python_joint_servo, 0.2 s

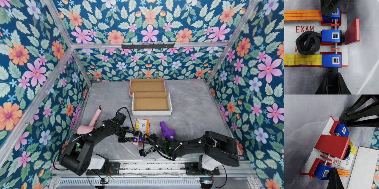R joints 70 91 33 16 18 -64, 172 32 38, 51 55 -65, 56 36 75, 0. L joints -23 79 36 -37 29 71, 181 145 28, -7 -49 -87, -99 12 1, 16. Camera -107 50 910, 61 1 -79, 0 -100 -2
right.servo_j([1.226, 1.590, 0.574, 0.282, 0.321, -1.119])
right.gripper.move(0.000)
left.servo_j([-0.402, 1.385, 0.630, -0.642, 0.501, 1.243])
left.gripper.move(0.016)

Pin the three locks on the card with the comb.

right.servo_j([1.227, 1.570, 0.592, 0.219, 0.322, -1.117])
left.servo_j([-0.409, 1.390, 0.629, -0.624, 0.498, 1.247])
left.gripper.move(0.000)
